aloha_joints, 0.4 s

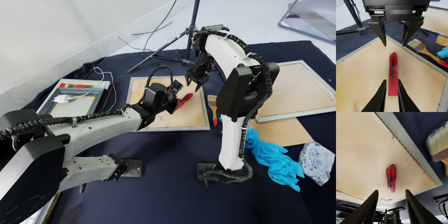R joints 12 136 130 -91 -8 55, 418 -119 96, -14 12 -98, -69 -72 2, 55. L joints -35 90 39 19 9 4, 335 -30 100, 61 -60 -53, -69 -72 2, 22. Camera 60 -4 543, 41 4 -91, 4 -100 -2
[-0.602, 1.574, 0.675, 0.336, 0.151, 0.071, 0.24, 0.203, 2.374, 2.265, -1.580, -0.142, 0.958, 0.58]

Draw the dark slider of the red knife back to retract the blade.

done
